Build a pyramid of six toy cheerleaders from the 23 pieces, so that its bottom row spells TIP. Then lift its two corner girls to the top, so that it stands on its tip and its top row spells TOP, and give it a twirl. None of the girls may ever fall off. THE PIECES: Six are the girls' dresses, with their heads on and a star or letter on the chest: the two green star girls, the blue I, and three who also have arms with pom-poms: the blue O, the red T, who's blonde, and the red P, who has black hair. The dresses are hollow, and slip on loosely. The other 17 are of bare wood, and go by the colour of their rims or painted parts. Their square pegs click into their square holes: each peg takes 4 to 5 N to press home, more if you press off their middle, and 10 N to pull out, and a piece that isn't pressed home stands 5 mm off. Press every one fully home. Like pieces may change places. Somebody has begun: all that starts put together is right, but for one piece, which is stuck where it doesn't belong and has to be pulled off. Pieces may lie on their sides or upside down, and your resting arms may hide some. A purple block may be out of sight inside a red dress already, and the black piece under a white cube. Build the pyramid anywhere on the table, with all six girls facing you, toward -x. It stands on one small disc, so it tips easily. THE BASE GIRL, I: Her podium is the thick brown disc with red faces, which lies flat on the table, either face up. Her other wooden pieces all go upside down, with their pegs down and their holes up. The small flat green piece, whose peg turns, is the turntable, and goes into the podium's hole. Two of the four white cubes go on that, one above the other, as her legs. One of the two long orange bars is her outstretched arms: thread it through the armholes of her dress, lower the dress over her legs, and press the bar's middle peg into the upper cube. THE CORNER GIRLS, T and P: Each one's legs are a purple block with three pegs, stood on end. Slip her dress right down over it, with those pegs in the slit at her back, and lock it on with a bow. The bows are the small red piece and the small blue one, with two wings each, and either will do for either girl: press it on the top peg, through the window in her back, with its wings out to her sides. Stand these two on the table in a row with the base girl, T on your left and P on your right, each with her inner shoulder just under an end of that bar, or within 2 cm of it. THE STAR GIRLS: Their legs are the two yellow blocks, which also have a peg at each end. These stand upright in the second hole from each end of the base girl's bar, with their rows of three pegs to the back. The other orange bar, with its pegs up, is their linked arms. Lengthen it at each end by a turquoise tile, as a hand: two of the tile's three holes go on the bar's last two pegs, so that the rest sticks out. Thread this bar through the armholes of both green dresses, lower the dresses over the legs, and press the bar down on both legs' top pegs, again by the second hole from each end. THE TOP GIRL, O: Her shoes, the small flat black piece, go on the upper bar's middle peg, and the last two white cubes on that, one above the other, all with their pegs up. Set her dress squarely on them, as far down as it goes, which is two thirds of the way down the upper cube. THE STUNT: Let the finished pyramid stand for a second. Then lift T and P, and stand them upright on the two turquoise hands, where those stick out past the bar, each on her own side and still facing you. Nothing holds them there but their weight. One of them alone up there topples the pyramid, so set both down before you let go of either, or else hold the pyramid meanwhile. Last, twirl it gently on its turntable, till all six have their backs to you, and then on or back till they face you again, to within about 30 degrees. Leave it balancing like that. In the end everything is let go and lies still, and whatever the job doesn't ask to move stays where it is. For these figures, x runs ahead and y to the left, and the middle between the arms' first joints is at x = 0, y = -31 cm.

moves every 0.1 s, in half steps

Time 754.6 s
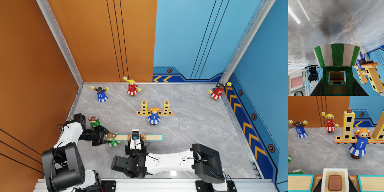C550 R490680339500526596600501499031 L458696340572567518498475597040

L527498510
L531498510
L530498512500494500490
L533500512500492500490
L535500513500492500490
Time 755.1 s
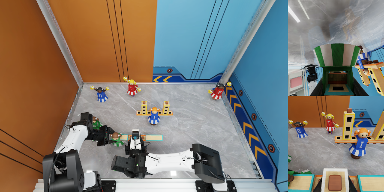C550 R490680339501526596600501499031 L466696340572567518498476597040

L536498514502492501490
L534500517502494501490
L520502517502494501490
L514504516502494504490
L513504513502494504490
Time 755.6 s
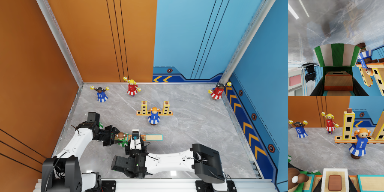C550 R491680339501526596600501499031 L473696340573566517497477597040

L514502511504496505490
L513502513504496505490
L508504510504498505490
L506506506504498505490
L505506503504500505490
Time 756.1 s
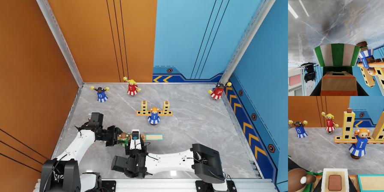C550 R491680339501526596600500499031 L476696340573566518498477597040

L506506502503502507490
L503506502501502506490
L498506503
L495506504
L495506504
L495506504
L495506504
L495506504
L496506502
L495506504
L496506502
L496506502
L496504502
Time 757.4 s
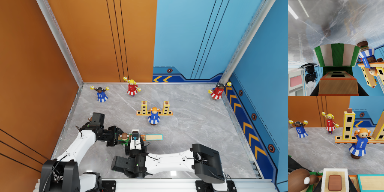C550 R490680339500526596600501499031 L477696340573566517499476597040

L496504502
L498504503
L498504503
L498504503
L498504503
L498504503
L498504503
L498504503
L498502503
L498502503
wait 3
L498500503501500503532
L498500503502500504532
L498502496501502503528
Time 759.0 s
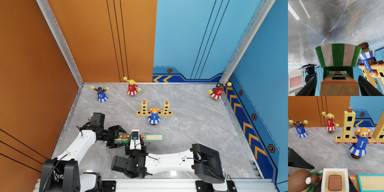C550 R490680339500527596600501500031 L477697339572568517499477597070

L499500490500504500500
L489486481498506499500
L477474473497506498500
L468460475499506497500
L465450480502506497500
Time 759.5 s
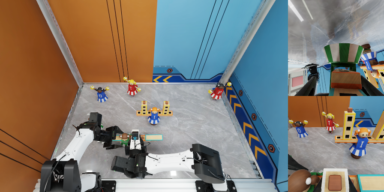C550 R490680339500527596600501500031 L474696337571569514501480598070

L468446480503506495500
L469446478504506493500
L471446475503506492500
L472444473501506491500
L471434489504502493500
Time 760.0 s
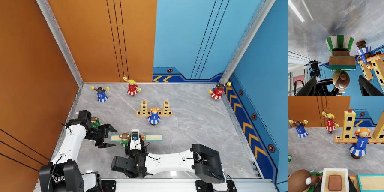C550 R490680339500527596600501500031 L464687336570570515501478598070

L469426504509498494500
L483446504506498494500
L495468497503500492500
L506486490498502492500
L507490493500500493500
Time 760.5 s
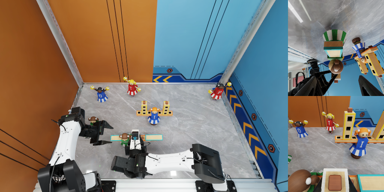C550 R490680339500527596600501500031 L461680336570569517501476597070

L504488498502500494500
L506488499502498494500
L506488499502498494500
L504488500502498494500
L504488500502498494500
L504488500502498494500
L504488500502498494500
L504488500502498494500
L503490499502498494500
L503490499
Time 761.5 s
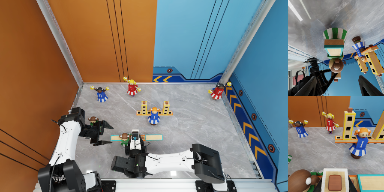C550 R490680339500527596600501500031 L461679336571568517500476597070

L500492500
L500494500
L500494500
L500494500
L500496500
L499496502
L500496500
L499496502
L500496500
L499496502
L499496502
R516490494494484501490 L494500501511512509500
R530482486488468500490 L488504500517524518500
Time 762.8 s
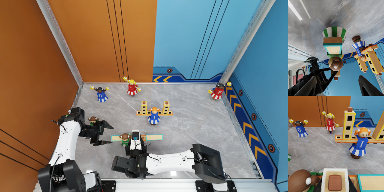C550 R491680338500526596600500500031 L461679336572568517500476597070

R554476475484456499490 L483506501522534526500
R550462470481450504490 L480510502521540530500
R528468475483456508490 L483514501516534527500
R527486472483452504490 L483514501518536528500
R532502468481448497490 L481514500518540531500
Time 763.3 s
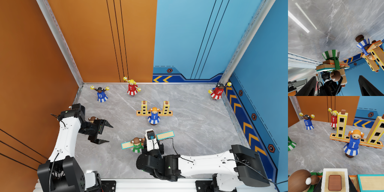C550 R507676333478535591597496525031 L459679337565575513523465591070

R525510471483456496490 L483512501514532526500
R522500466484452499490 L479512503516536527500
R521500459484444499490 L476512504515540529500
R533508452481436497490 L474512507517548532500
R529504450481432497490 L473512509519552533500
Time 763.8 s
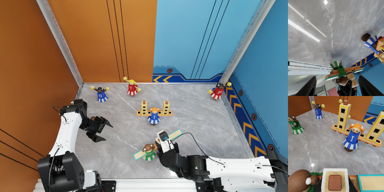C550 R519675329459543580588495548031 L456680339556582507548460578070

R517502444483430496490 L472512506519552533500
R512512437483426494490 L471512508519554533500
R507518433484422492490 L471512508517556532500
R506516435484420492490 L470512509516556531500
R501512432487418494490 L469512511516556531500
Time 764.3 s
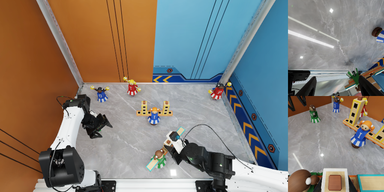C550 R528674324438550560568496573031 L452681341544590501575463555070

R498506425489416498490 L468510513515558533500
R495504423491414499490 L470510514513558532500
R493502422491412499490 L469510516513558532500
R489498424493410500490 L467512515511558531500
R486484425495408504490 L467510515509558530500
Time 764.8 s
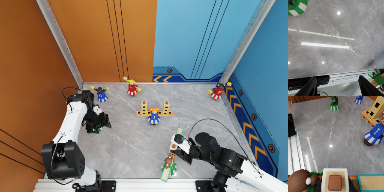C550 R534678318427560534540497591031 L448682344530595497593472524070

R482464432498408511490 L468508517509558530500
R480458435499408513490 L469508518508558529500
R478464438500410512490 L469508518506558528500
R477470440498414511490 L468508520505558529500
R473472445497418512490 L468508520505560529500
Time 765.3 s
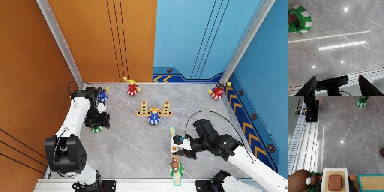C550 R534677315425566506505497600031 L445682347517598494598483494070

R472472451494424513490 L470508521503560528500
R469470456495428516490 L470508521502558527500
R464472460494432513490 L471508524501558529500
R457478463491434511490 L471508524501558529500
R452480464489436510490 L472506525499558528500
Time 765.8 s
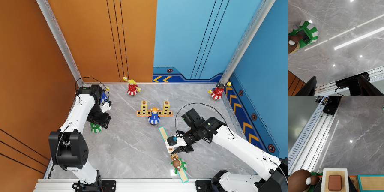C550 R530678315435573478465497594031 L441683351501600493591496458070

R440482464487436509490 L471504527499558528500
R436484466487440506490 L472504529497558527500
R426488472488444504490 L473506528496558528500
R420492477489450502490 L475506529494556527500
R439492477488464504490 L478504524497544524500
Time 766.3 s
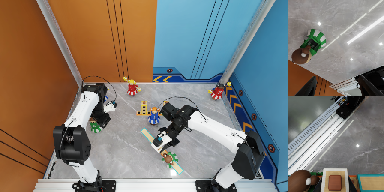C550 R516679316450577461435497576031 L438684355486599492573505432070

R462488474483480508490 L478502527497544524500
R485484471480494509490 L477502528497546524500
R491480470477498509490 L477502535494552525500
R489480472479498510490 L478504538493554526500
R489480472479498510490 L480504539492556528500
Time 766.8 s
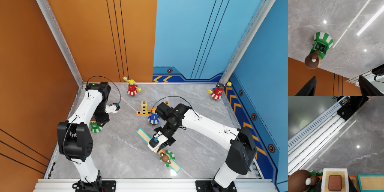C550 R514680316452577459432496573031 L436685359474596493551508414070

R489480472479498510490 L481504538491556530500
R489480472479498510490 L480502539491556530500
R489480472479498510490 L480500542491554530500
R489480472479498510490 L482500543491554530500
R488480474479498510490 L485500545490554531500
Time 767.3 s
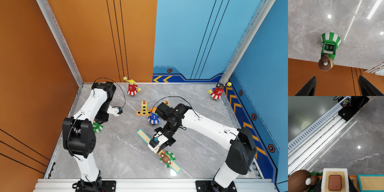C550 R514679315452577457432498573031 L434685364461592497520505402070

R488482478482498510490 L487506546492548528500
R487484483485498509490 L489510547497540524500
R487486483486498510490 L490510538498528518500
R487486483486498510490 L490512527500516514500
R489486484486498510490 L490518515500510512500
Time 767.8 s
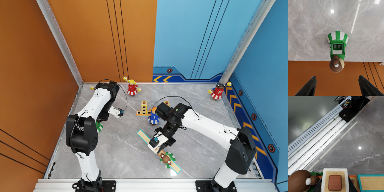C550 R514679315452576456432499573031 L433686369454589502502503400070

R489486484486498510490 L489522510499506509500
R489486484486498510490 L489526502497504508500
R489486484486498510490 L488528500496502510500
R487486483486498510490 L489528498497502508500
R488488485487498509490 L489526498497502508500
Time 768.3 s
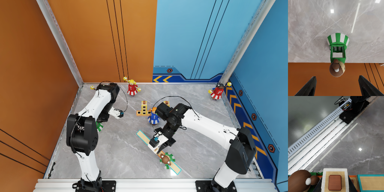C550 R513678314451574454432500573031 L433690369454589502501502400070

R490490489491500506490 L490520501497502508500
R494492491493500507490 L491512504497502508500
R494492491494500506490 L492510505500502507500
R494492491494500506490 L492510505500502507500
R494492491494500506490 L491510504500502507500
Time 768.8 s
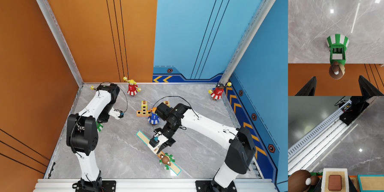C550 R513678314451574454432500573031 L433690369454589502501502400070

R494492491494500506490 L492510502497502508500
R494492491494500506490 L492510502497502508500
R494492491494500506490 L490510501497502508500
R494492491494500506490 L490510501497502508500
R494494494495500504490 L492510502497502508500
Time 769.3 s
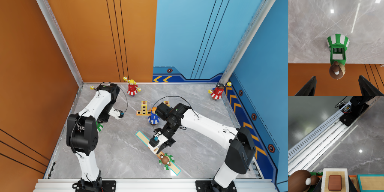C550 R513677314450573453431500573031 L433690369454589502501502400070

R496496495 L492510502497502508500
R498498496 L492510502497502508500
L492510502497502508500
L492510502497502508500
L493508500498502506500
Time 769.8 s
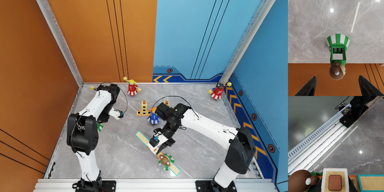C550 R512677313449572452431500573031 L433691369453588501501502400070

L493506500
L496502500
hold
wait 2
L491514506501502503500
L483528513503502502500
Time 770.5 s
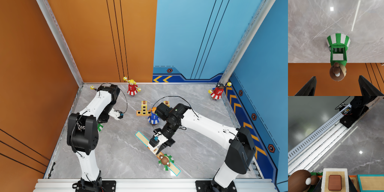C550 R512677313449571452431500573031 L432692370451587502500502400070

L475538510
L470540507503500502500
L471538508
L475534510
L478532512
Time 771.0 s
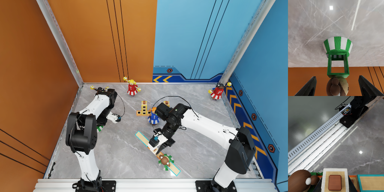C550 R512677313449571452431500573031 L427700369450587501499501400070

L476530511
L482522510
L485520509
L487518506502500501500
L486518503
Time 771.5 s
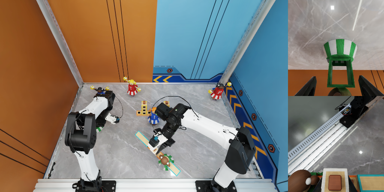C550 R512677313449571452431500573031 L425705370450587503499502400070

L486518500
L485516498497498501500
L487514494
L488512492496498500500
L490508494
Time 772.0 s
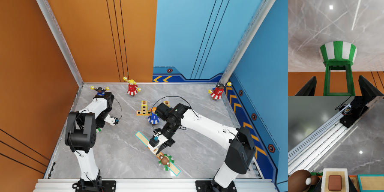C550 R512677313449571452431500573031 L423707369450587501499501400070

L492506497
L495504497
L497504498
L497504498
L497504498
L497504498
L497504498
L497504498
L497502498
hold
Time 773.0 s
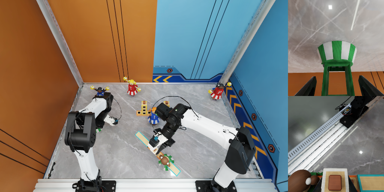C550 R512677313449571452431500573031 L422708369450587500500500400070

hold
hold
hold
L502500501500500500460
L502500501500500500460
L502500501500500500460
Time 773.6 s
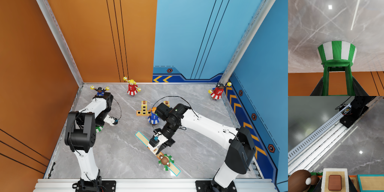C550 R512677313449571452431500573031 L422708369450587500500500400040

L502500501500500500460
L502500501500500500461
L502500501500500500461
L502482494497498501490
L501466487494498498490
L508452488498494496490
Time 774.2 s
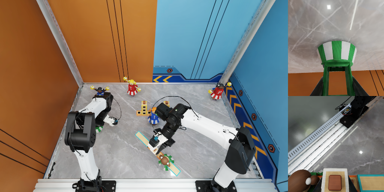C550 R512677313449571452431500573031 L422707368450586498500498400040

L511442498504488493490
L524452499514476485490
L534460498522464481490
L543470492524454477490
L549468493526450474490
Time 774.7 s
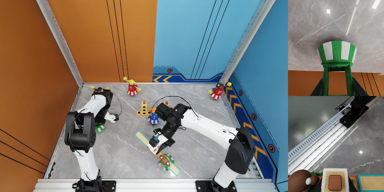C550 R512677313449571452431500573031 L425704367457590495516502401040

L551466495527446472490
L555464495527446472490
L556462493524446473490
L557460496523446475490
L557460496522444473490
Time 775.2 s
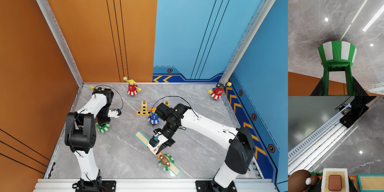C550 R512677313449571452431500573031 L434703365471595492546507412040

L556460493519444474490
L556460493517444473490
L556458493516444475490
L558456494514444474490
L559456493513442473490
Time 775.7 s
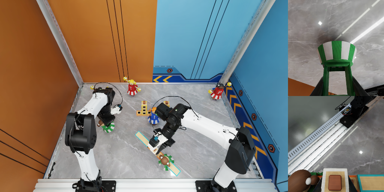C550 R512677313449571452431500573031 L442702364485598490572504431040

L559456493512442474490
L558458492509442475490
L559458493507442474490
L559456493506442475490
L559456493504444474490
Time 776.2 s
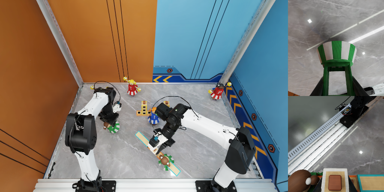C550 R512677313449571452431500573031 L450701362498599487590496456040

L559454493502444475490
L559454493502444475490
L559456493499444476490
L559456493496444476490
L559458490494444475490
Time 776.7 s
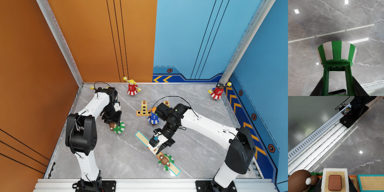C550 R512677313449571452431500573031 L459699360514598485598484490040

L559458490492444476490
L557458489492444476490
L558458487489446476490
L556458486486446477490
L556462483483448478490
